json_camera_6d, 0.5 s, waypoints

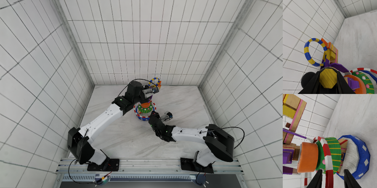R 96 148 850, -9 -47 88, 41 79 46, 33. L 54 -18 741, 60 -29 75, 38 92 5, 22. Camera 893, 0 -65 -76
{"right": {"position": [0.096, 0.148, 0.850], "rotation": [0.908, -0.402, -0.122, 0.410, 0.788, 0.459], "gripper": 0.033}, "left": {"position": [0.054, -0.018, 0.741], "rotation": [0.704, -0.252, -0.664, 0.378, 0.925, 0.049], "gripper": 0.022}}

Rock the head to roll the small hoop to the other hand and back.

{"right": {"position": [0.100, 0.160, 0.817], "rotation": [0.913, -0.389, -0.122, 0.398, 0.787, 0.471], "gripper": 0.034}, "left": {"position": [0.049, -0.034, 0.745], "rotation": [0.622, -0.433, -0.652, 0.432, 0.885, -0.174], "gripper": 0.000}}
